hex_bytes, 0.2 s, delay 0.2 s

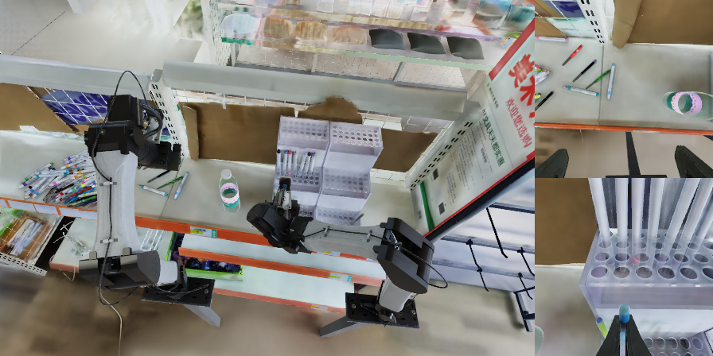R 66 772 436, 10 36 93, 99 0 -11, 6. L -271 623 456, 3 89 45, 100 1 -9, 92. Camera 926, 2 84 54, 100 -2 0

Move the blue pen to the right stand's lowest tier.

7FF8C17F57897F781FFFF800800800800800800000
